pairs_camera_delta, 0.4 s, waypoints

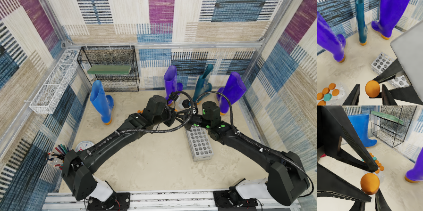R 88 50 786, -83 -17 54, 49 -68 54, 15. L 74 29 759, 60 -16 78, 72 54 -44, 31. Camera 889, -1 -62 -78

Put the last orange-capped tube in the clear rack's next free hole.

R: position x=-1 y=-2 z=-2 rotation rx=+0.3 ry=-0.2 rz=+0.1 grip=-6 | L: position x=+2 y=-8 z=-6 rotation rx=+0.8 ry=+0.3 rz=-0.9 grip=-1
